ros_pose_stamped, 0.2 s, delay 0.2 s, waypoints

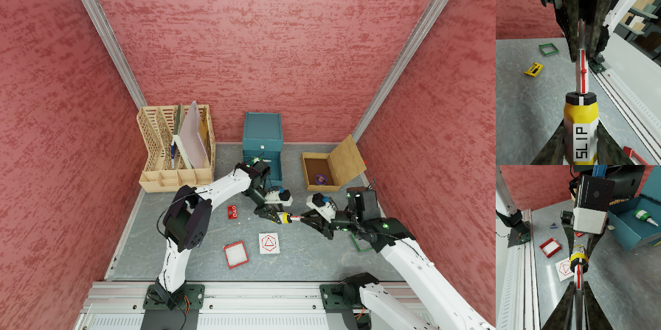R 205 -140 193, 28 79 -54, 92 -39 -8, 13. L 233 -67 138, -51 -69 -52, -86 47 21, 38. Camera -47 59 799, 63 -1 -78, 0 -100 1
right_pose: {position: {x: 0.2054, y: -0.1397, z: 0.1935}, orientation: {x: -0.741, y: -0.468, z: -0.379, w: 0.296}}
right_gripper: {position: 0.0126}
left_pose: {position: {x: 0.2327, y: -0.0666, z: 0.1385}, orientation: {x: 0.488, y: -0.721, z: 0.165, w: 0.463}}
left_gripper: {position: 0.0378}

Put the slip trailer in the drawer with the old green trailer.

right_pose: {position: {x: 0.2078, y: -0.1368, z: 0.1881}, orientation: {x: -0.749, y: -0.464, z: -0.375, w: 0.289}}
right_gripper: {position: 0.0000}
left_pose: {position: {x: 0.2324, y: -0.0668, z: 0.1391}, orientation: {x: 0.487, y: -0.722, z: 0.163, w: 0.463}}
left_gripper: {position: 0.0000}
